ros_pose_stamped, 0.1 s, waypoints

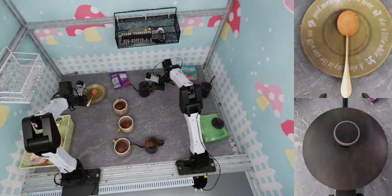R 511 -123 69, 12 63 -76, 98 -19 0, 24. L 440 321 93, 56 -12 -82, -24 -97 -1, 35. Camera -137 -48 933, 55 -3 -84, -8 -100 -2
right_pose: {position: {x: 0.5107, y: -0.1230, z: 0.0687}, orientation: {x: -0.723, y: -0.600, z: -0.265, w: 0.218}}
right_gripper: {position: 0.0244}
left_pose: {position: {x: 0.4398, y: 0.3208, z: 0.0927}, orientation: {x: 0.947, y: -0.116, z: 0.299, w: 0.029}}
left_gripper: {position: 0.0352}

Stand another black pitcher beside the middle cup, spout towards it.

right_pose: {position: {x: 0.5098, y: -0.1251, z: 0.0666}, orientation: {x: -0.729, y: -0.594, z: -0.263, w: 0.216}}
right_gripper: {position: 0.0201}
left_pose: {position: {x: 0.4399, y: 0.3209, z: 0.0929}, orientation: {x: 0.947, y: -0.116, z: 0.299, w: 0.031}}
left_gripper: {position: 0.0360}
